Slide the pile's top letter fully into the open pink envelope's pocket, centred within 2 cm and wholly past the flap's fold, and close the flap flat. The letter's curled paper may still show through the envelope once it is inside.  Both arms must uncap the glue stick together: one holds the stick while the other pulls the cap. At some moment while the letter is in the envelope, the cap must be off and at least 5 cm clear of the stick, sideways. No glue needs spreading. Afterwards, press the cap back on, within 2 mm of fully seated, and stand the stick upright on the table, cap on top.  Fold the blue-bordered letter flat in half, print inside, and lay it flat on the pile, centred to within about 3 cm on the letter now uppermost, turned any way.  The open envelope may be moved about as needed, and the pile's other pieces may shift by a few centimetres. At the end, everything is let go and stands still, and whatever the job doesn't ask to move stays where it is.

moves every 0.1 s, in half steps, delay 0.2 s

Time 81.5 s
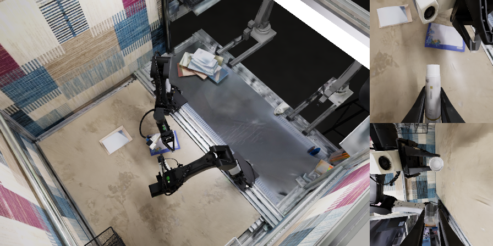C563 R483839381539516409495599515024 L468845356476577559592499538024

R491502505500508500490 L508494516510504497490
R492502507 L508494516508504499490
R494502508 L506494515508504499490
R497502508 L506494515508504499490
R498500506 L505494514507502500490
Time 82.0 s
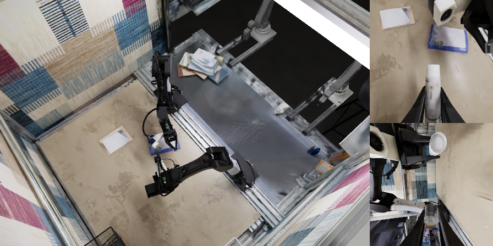C563 R484839382536516408495599515024 L467845356477577560593498538024

R498498503 L503496510
L501498506
hold
hold
hold
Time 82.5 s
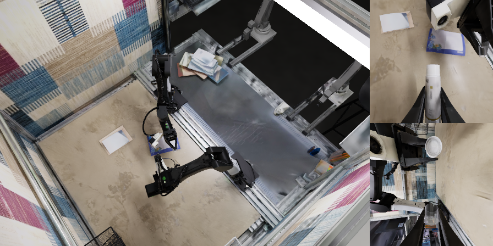C563 R484839382535516408495599515024 L467844358477574563593497537024

hold
R484500495 L518502509
R467502487 L535502517
R450500479 L551498526
R447500474 L551482529
R464500472502492501490 L537476521497500508490
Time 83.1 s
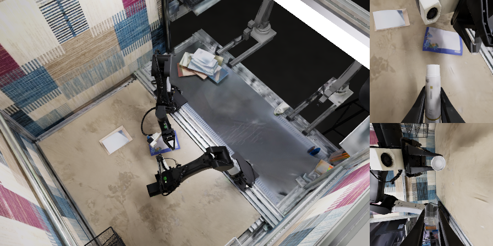C563 R477839381532516407497599515024 L473847361481574564593493536024

R481502475500490503490 L526482512495498506490
R500508480503488502490 L510490503496496505490
R507514480503490502490 L506496499
R509512479503492502490 L500494497
R510510477503494502490 L498492496
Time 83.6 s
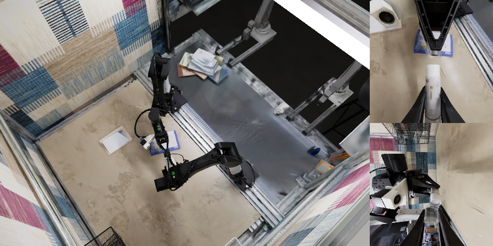C563 R473839378533515407497599515024 L478845364480574564594496535024

R511506476500494503490 L500492497
R511506473500494503490 L500492497
R516506469500494503490 L498492503500500503490
R517500468499494504490 L497494510503502502490
R520498467498494503490 L493484532511508506490
